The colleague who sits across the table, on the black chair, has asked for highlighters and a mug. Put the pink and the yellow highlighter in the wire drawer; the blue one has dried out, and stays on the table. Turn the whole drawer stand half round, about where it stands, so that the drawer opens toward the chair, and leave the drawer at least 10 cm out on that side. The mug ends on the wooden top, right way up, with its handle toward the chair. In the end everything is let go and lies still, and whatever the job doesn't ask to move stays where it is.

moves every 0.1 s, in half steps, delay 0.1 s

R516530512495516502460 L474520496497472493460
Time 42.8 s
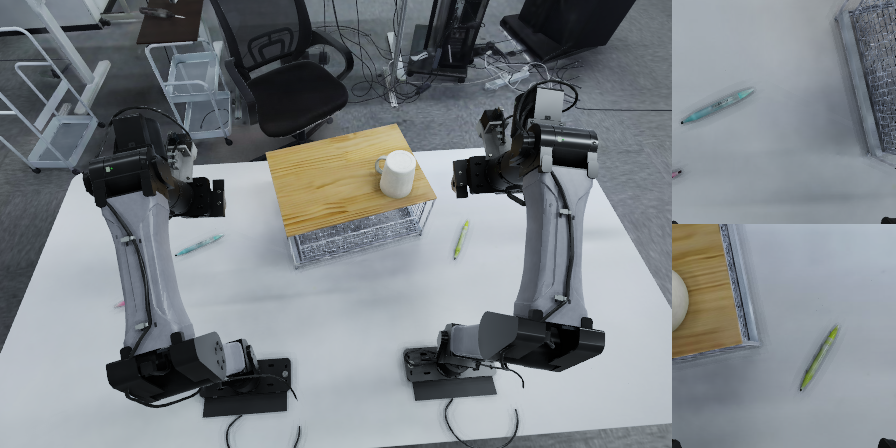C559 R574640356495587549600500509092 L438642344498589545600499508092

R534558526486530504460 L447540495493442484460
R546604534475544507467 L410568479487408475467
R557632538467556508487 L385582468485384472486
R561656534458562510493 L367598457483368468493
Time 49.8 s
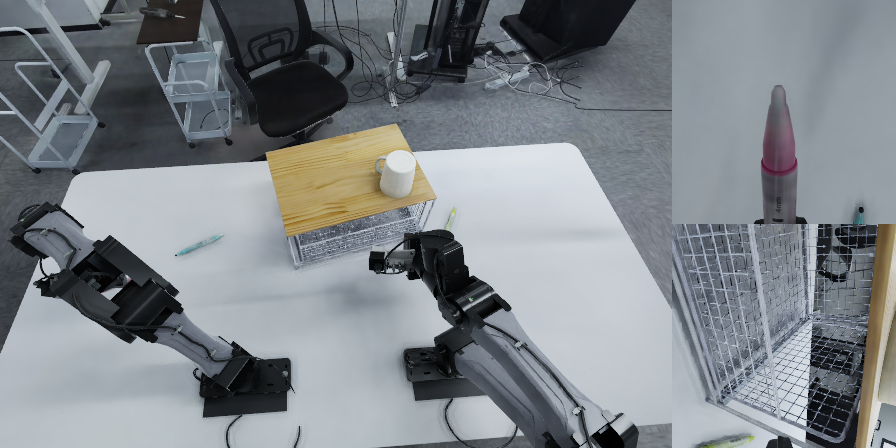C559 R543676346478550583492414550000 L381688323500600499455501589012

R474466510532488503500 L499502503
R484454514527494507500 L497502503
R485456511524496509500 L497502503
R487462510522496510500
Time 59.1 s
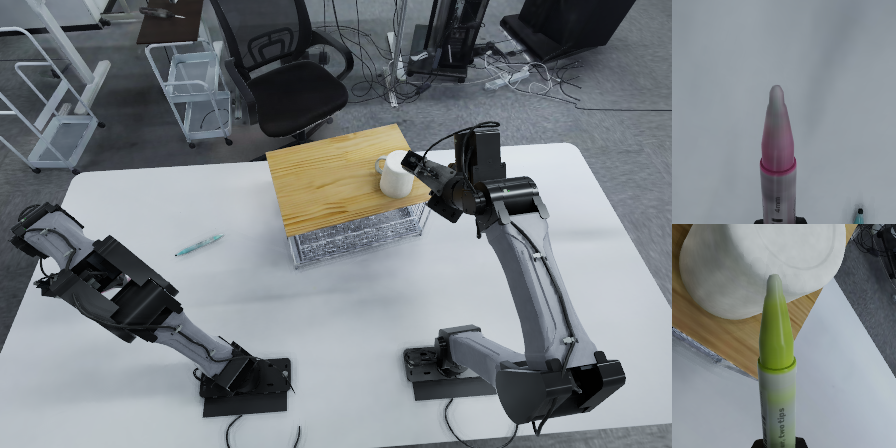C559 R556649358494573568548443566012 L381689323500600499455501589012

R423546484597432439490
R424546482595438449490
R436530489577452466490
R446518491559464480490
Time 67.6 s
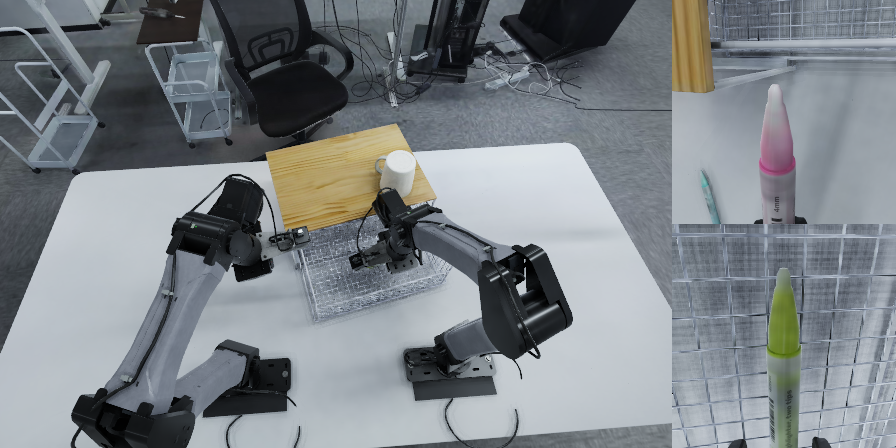C559 R538705342496599516471484594032 L466664326509593535529531409012

R506394469495502504500
R501372467496504511500
R488366479501512526540 L500500500
R481372487504518538540 L499498503
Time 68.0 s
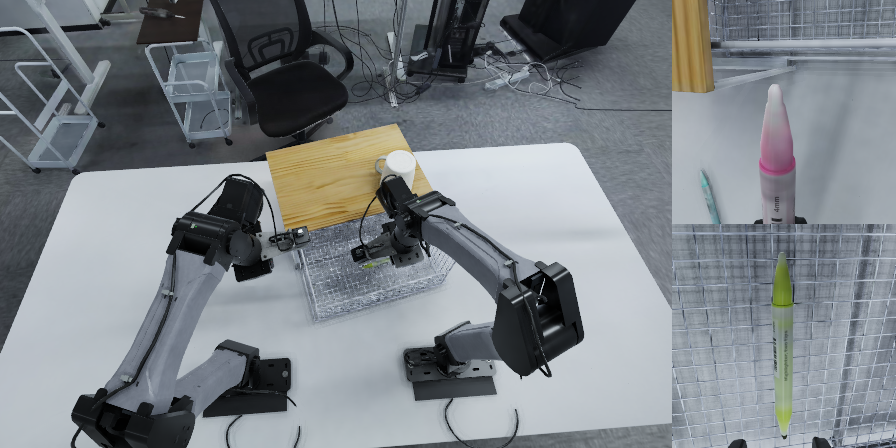C559 R538692341494599516471483594032 L466664326509593535529531409012

R482398499504532557540 L496496506501492502490
R484418514505546575522 L492492512502484504490
R492428526508554591511 L512492517501478506490
R491428535511556603500 L533494520499472507490
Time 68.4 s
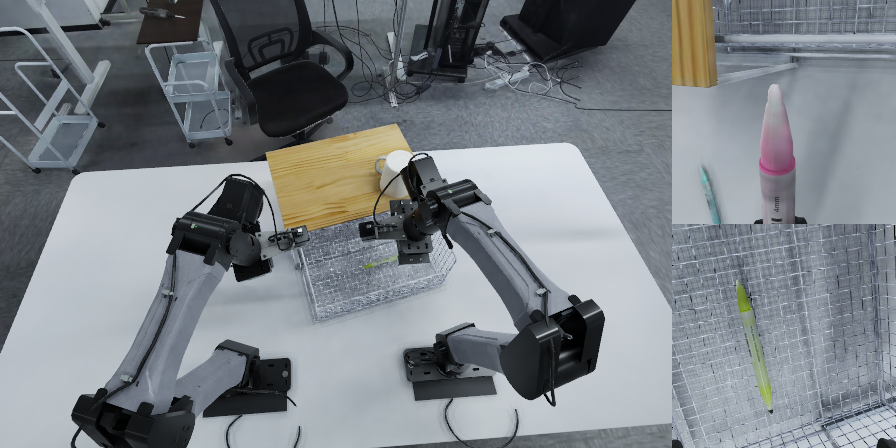C559 R538674342472593524495474596091 L465664327507593535531531410012

R493422543518552608500 L584490530500476511490
R493412549524548612500 L616488540503476512490
R500402553532538611500 L654488556511482510490
R506392552537532608500 L673490569520482506490
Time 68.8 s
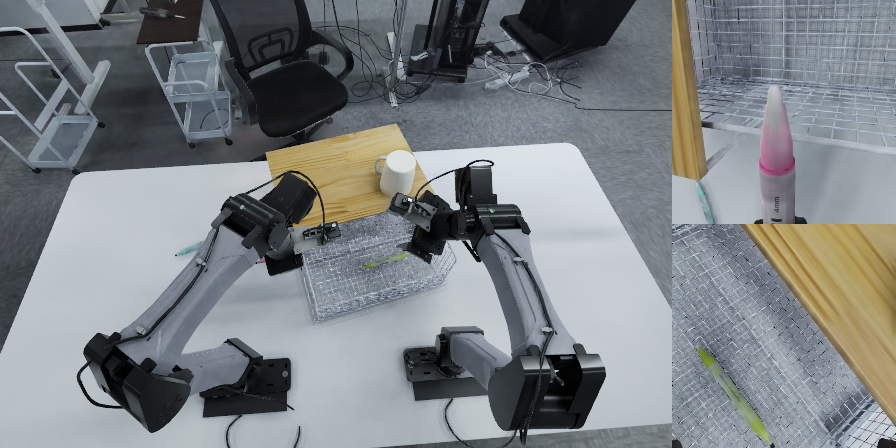C559 R541668347444571543541479589091 L481665329500595531530530409012

R514402551538522599500 L653524563524486505490
R520412546536514589500 L627556555524488505490
R528404553535506568500 L578586546521490502490
R534392561535504548500 L550604543517494499490
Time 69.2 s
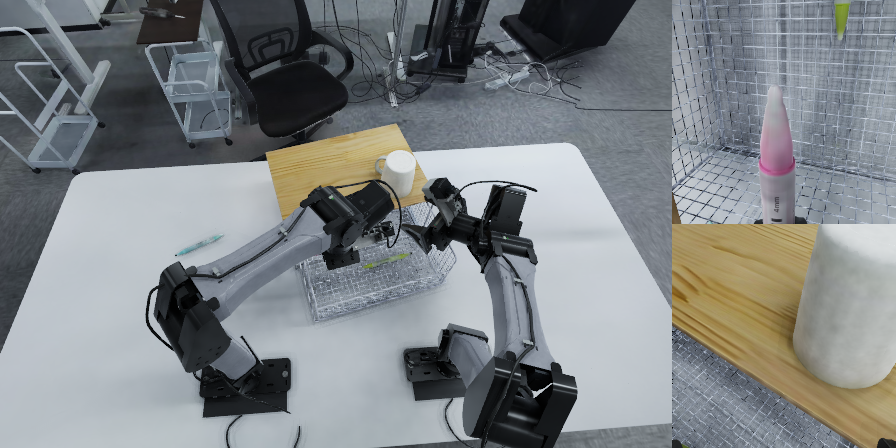C559 R547661355430535562565497576091 L504672335493593535527536410012

R527400571529502526500 L523614538512496497490
R522418573523506512500 L518608540510498493490
R504438557521502504500 L515598539509498491490
R489456538520500500500 L514590540508498494490
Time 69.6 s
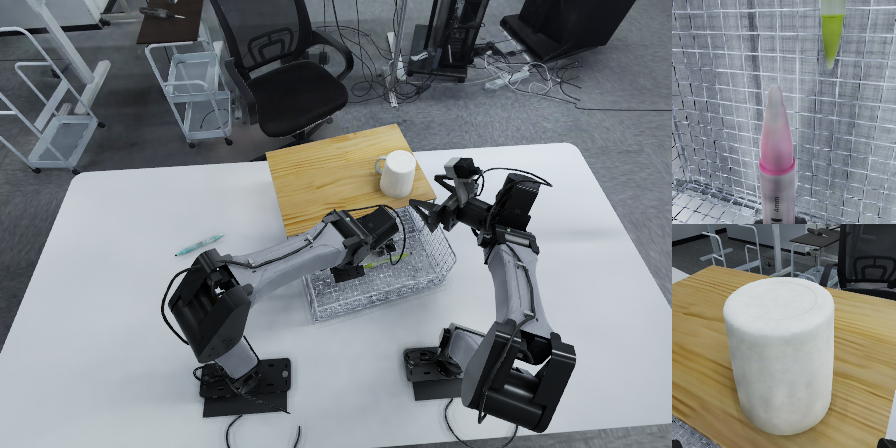C559 R551653365428521567569505572091 L505691336489593535526537411012

R484470518516498497500 L509574535508498494490
R492474510514498496500 L508562532507498497490
R501478508512500497500 L507540525507498497490
R501480508512502497500 L509524525505498498490
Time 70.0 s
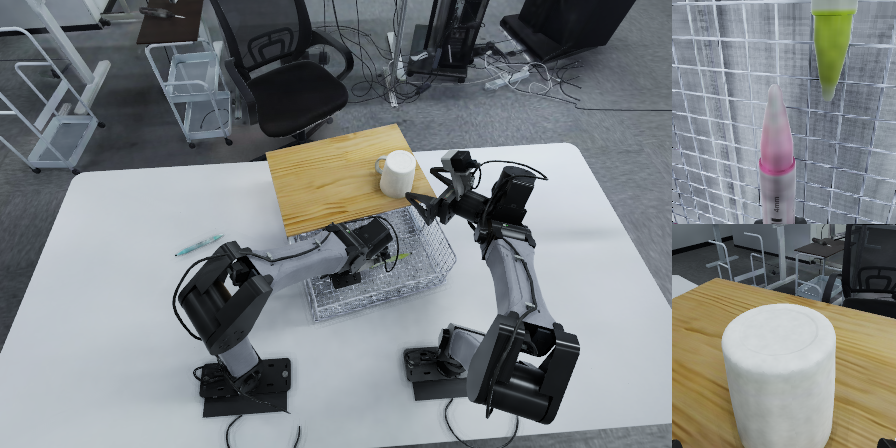C559 R548652367427518565567504574091 L504703337489593535527537411012

R501478508512502497500 L507512521505498498520
R503478507512502497500 L504506518504498498520
R503478507514500496500 L503506516504498500517
R501478508514500496500 L503506516
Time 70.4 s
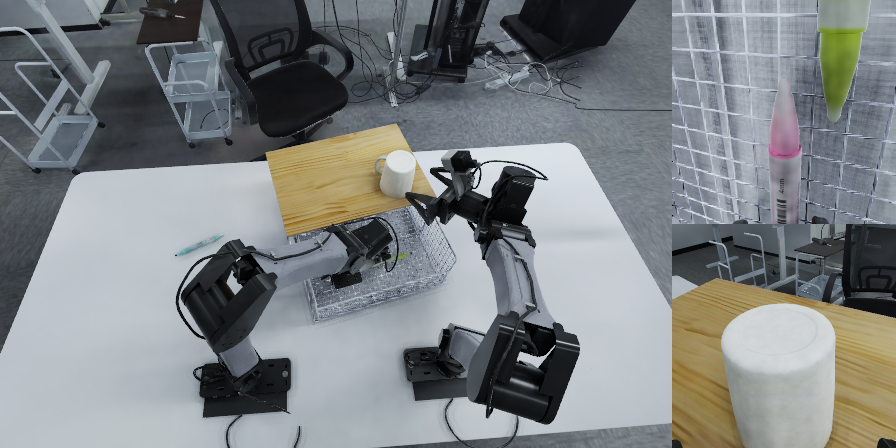C559 R549651367427518565567505574091 L505704338490593536527537411031

R503480507511500495500 L503506516
R502484505509500496500 L502506514
R502488504505500498500 L502506514
R502490504 L502506514
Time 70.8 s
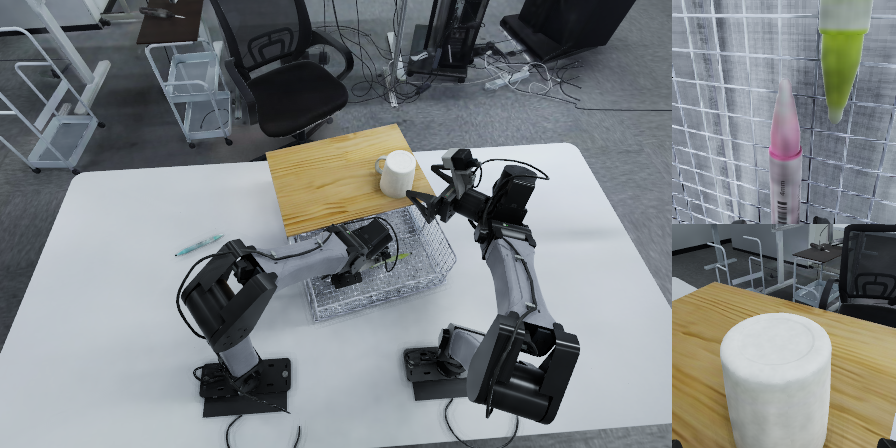C559 R549650367427517566567502574091 L505704338490593536527537411031

R501494502 L501502513
L502502510
L502502505
L503502503
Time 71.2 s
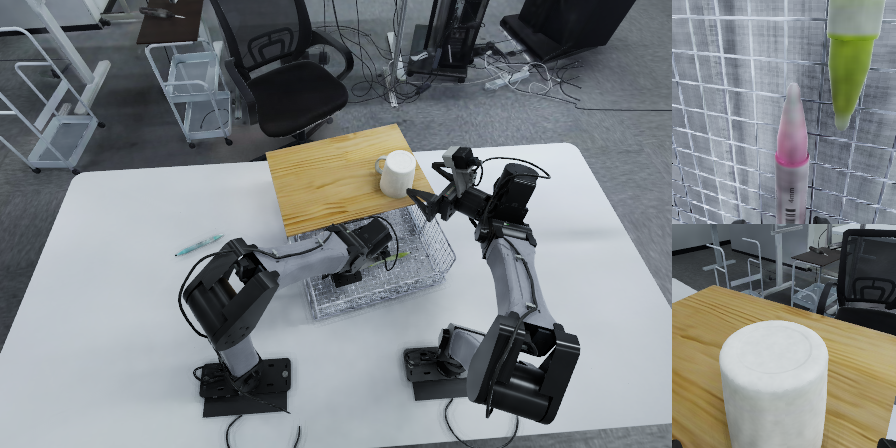C559 R549649368427516566567500574091 L504704340489592537528539412031

L504502500
L504502500
L504502500
L504502498
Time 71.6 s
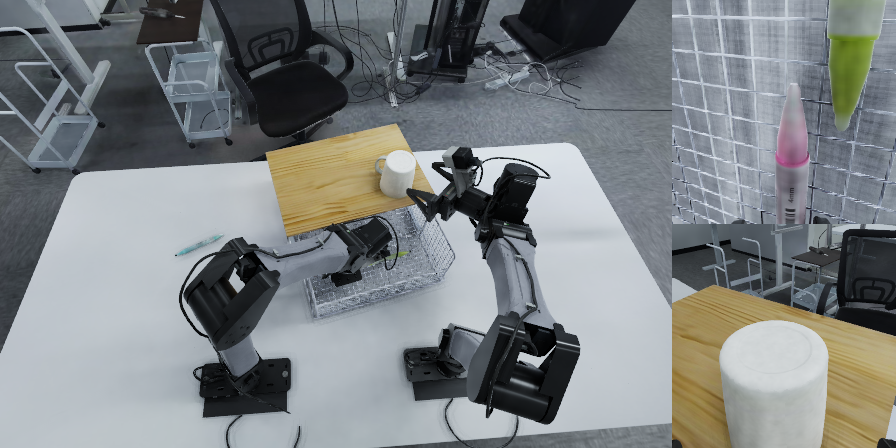C559 R549649368427516566567500574091 L504704340488592538528540413031

L505502496
L505502496
L503502497
L504502498
hold
R497504512500506500500 L493476485495500502500
R495508524500512500500 L483452472491498509500
R482502534503512501500 L481416462491498509500
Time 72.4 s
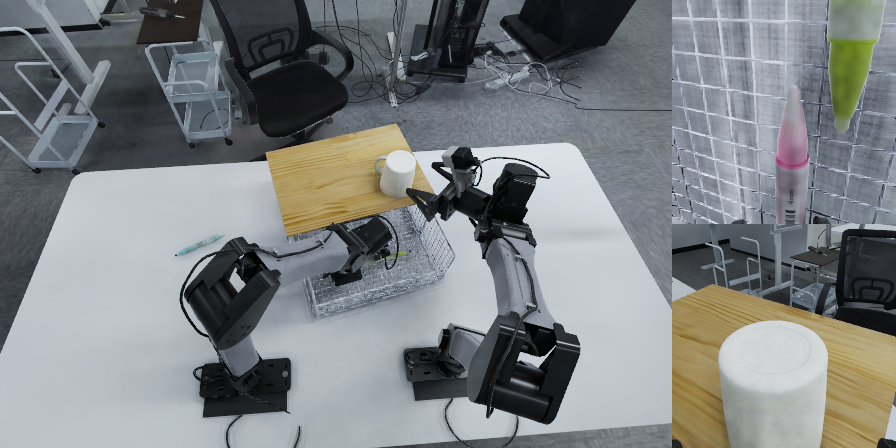C559 R548649368427516567568499574091 L505704340488592538528540412032

R474500540505510502500 L475386454492498510500
R464502542503508503500 L475364450493496510500
R461504544502506504500 L476348447494498507500
R463508541499506503500 L480354456497498503500
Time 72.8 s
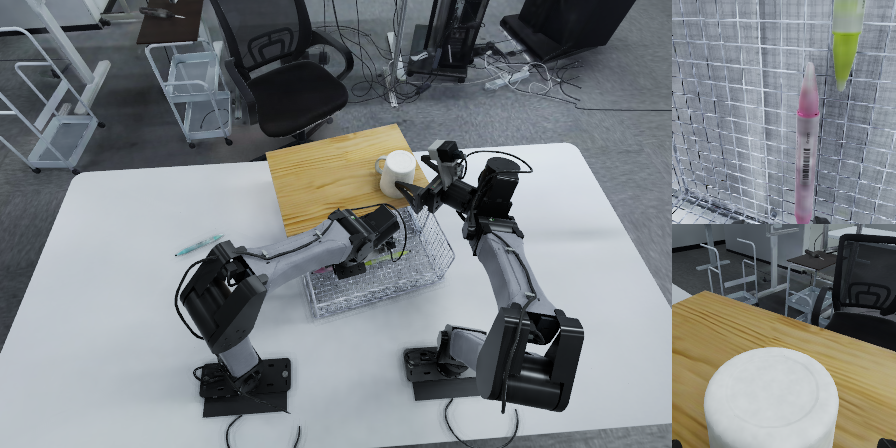C559 R542649373428516568568497573091 L506690339487592536527538412032

R468508536499504503500 L478368461497498503500
R478504523501502502500 L477402469499498503500
R483502512502500504500 L480428474500498500500
R494498505 L475456474
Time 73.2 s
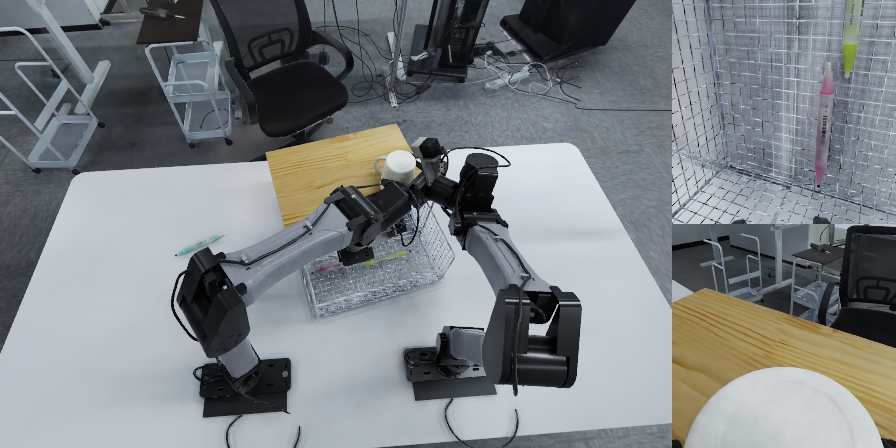C559 R536652377427517566567499574091 L509674339490592538528539412032

R497496503 L476466476
L479470477
L479472477
L481472478
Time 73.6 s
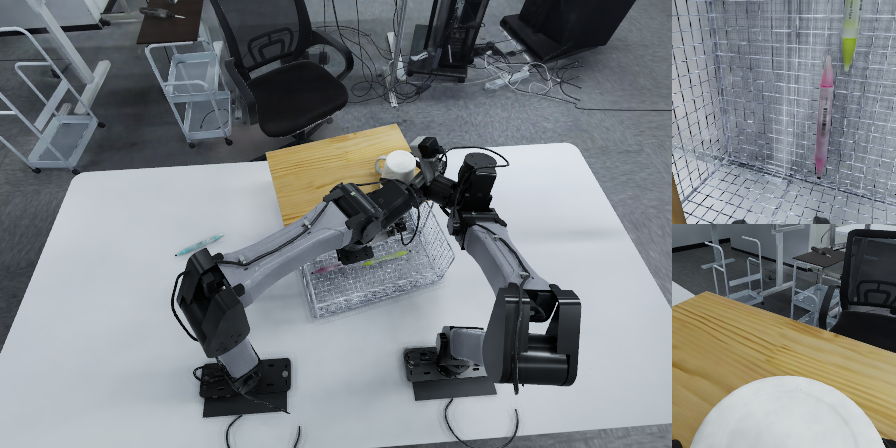C559 R535652377427516566567498574091 L509672338490592538527539412032

L481472478
L483472481
R500506500 L485476487
R500508500 L490488493
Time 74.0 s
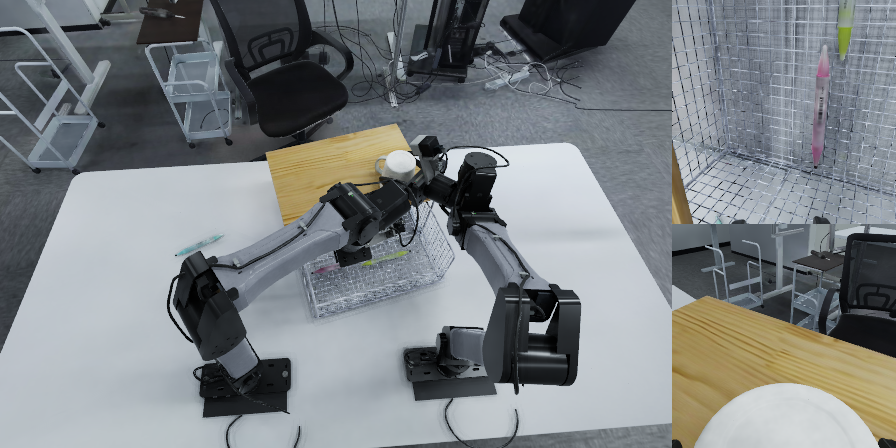C559 R535651378427515566567498574091 L507669336490592537528539412032

R501510497 L497500497
R501510497 L500506500
R501508497 L502506499
R500504500 L503504501
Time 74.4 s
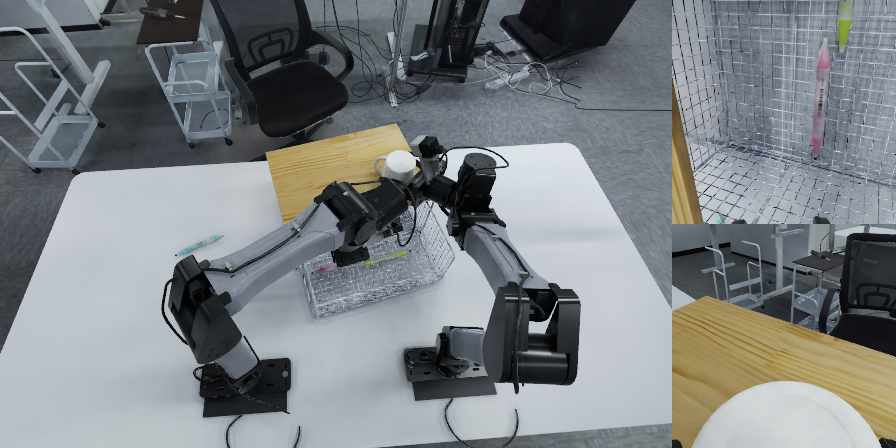C559 R535651378427515566567499574091 L506668335490592537529539412032

L503504501
L501504502
L501504502
L501504502
L501504502
L501504502
R500502500499500498461 L525498506499512478540
R501502497499500498461 L547490512499524454540
R499500498497500499479 L547468521508534431540
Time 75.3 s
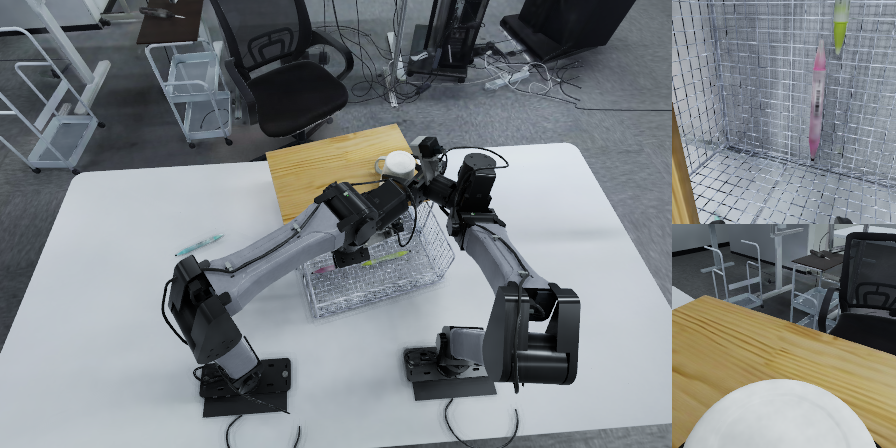C559 R535651378427515567567499574072 L507668335493593536528537411060

R499498498497500499482 L541438532518538413521
R500494496494500501482 L531412539534542406512
R499490494492498501482 L532400543547548404500
R494480487482496508490 L529400540564554412500
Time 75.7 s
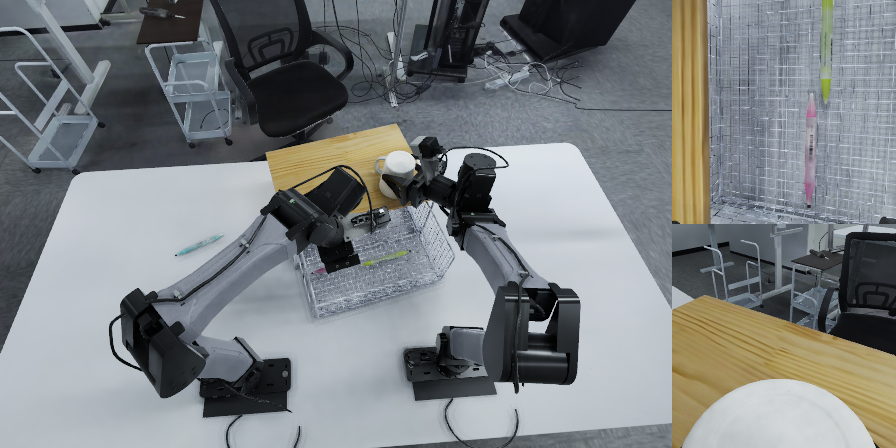C559 R535651378427515567567499574072 L507664337530587539531530410091

R491470484474496511490 L524394540577558417500
R482462480452496526490 L520386535593560428500
R473454473438494539490 L516376530607560435500
R461446467418494552490 L513378525619560447500
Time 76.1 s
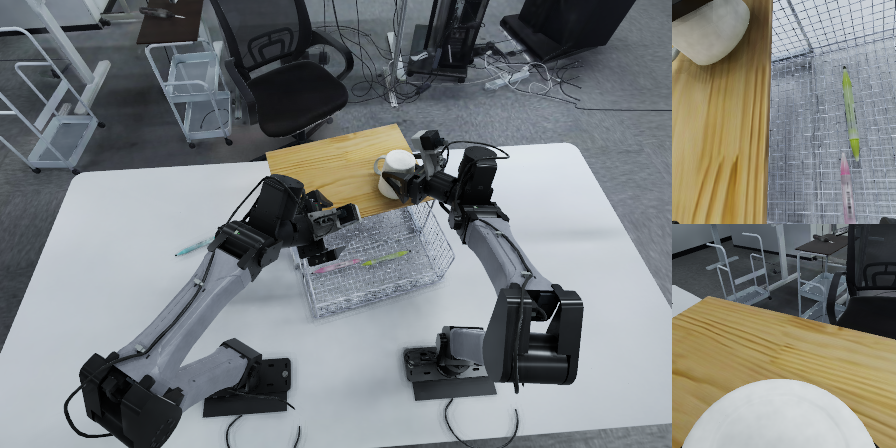C559 R535650378427521565568514572072 L504657342565558549528542414091

R452442462405492562490 L506384519627558456500
R447440460394494567490 L500388509640556470500
R444448459386494569490 L493388494649552479500
R446454458382496564490 L490390492654548492500
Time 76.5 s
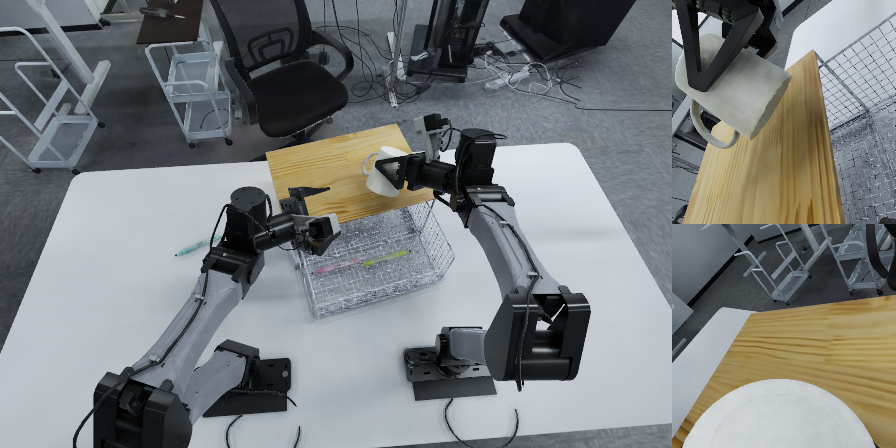C559 R529644375421526555558560555072 L503650347584518551523572435091

R447450460385496560490 L484398494655542503500
R454446466402496550490 L481422502638532509500
R459446472420494542490 L481446502619524512500
R471454480450494529490 L486466498584514511500
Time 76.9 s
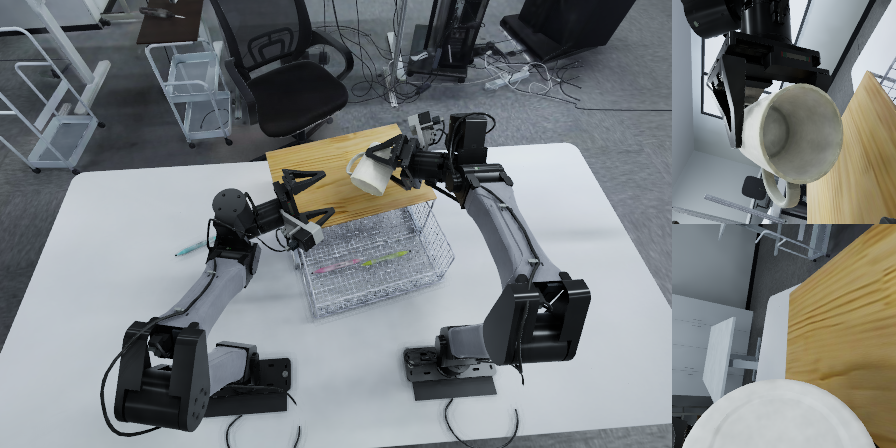C559 R522640373414530542539591513072 L500642352592492538517596479091

R482462484473494519490 L488472497555506506500
R489466485488494512490 L490470493538500503500
R490466487498492510490 L492476497528498503500
R491464489501492508490 L491480500521498502500
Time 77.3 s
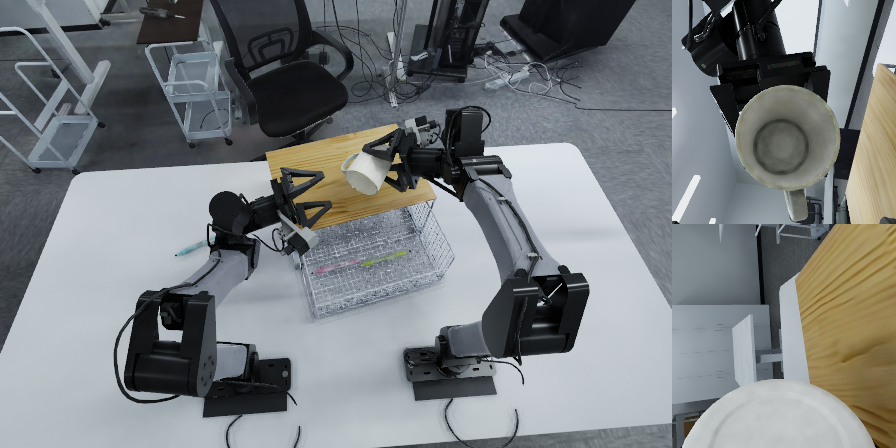C559 R521639372413531538533594496072 L500641353594487531514599498091

R491464489504492509490 L492482501518498501500
R491464489504492509490 L492482501518496501500
R491470491505492506490 L490482502516496502500
R493476494504494505490 L493486503513496501500
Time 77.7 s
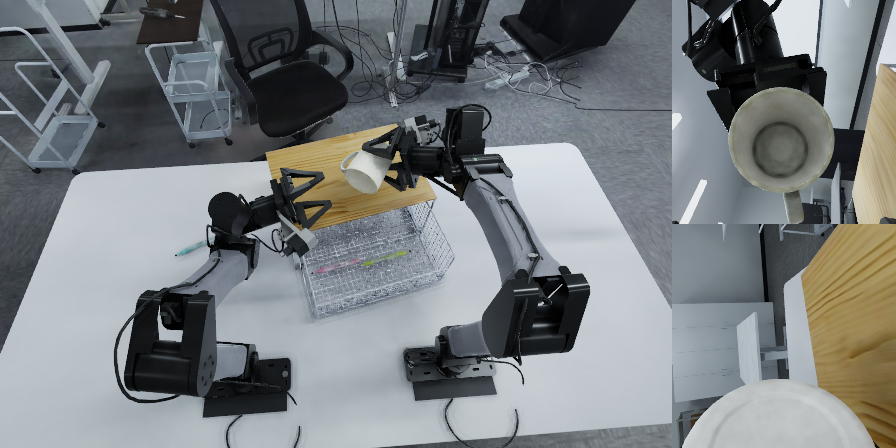C559 R520637372412530537531595496072 L500641352594487530514599501091

R496486495 L496488502509498500500
R498496496 L499492498
hold
hold
